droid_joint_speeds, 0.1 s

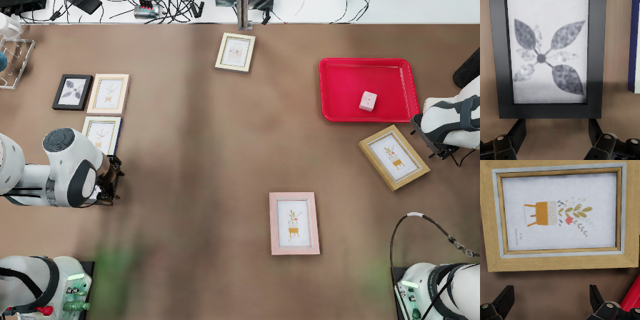R joints 6 12 -12 -148 6 160 -129, 437 -587 37, 0 0 -100, 88 47 0, 89. L joints -71 7 38 -168 -29 172 -91, 289 409 14, -1 1 -100, 100 -2 -2, 75. Camera 10 -22 973, 36 3 -93, 2 -100 -3

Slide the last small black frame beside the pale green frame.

[0.00, 0.00, 0.00, 0.00, 0.00, 0.00, 0.00, 0.00, 0.21, -0.11, 0.27, -0.18, 0.29, 0.12, 0.36, 0.17]
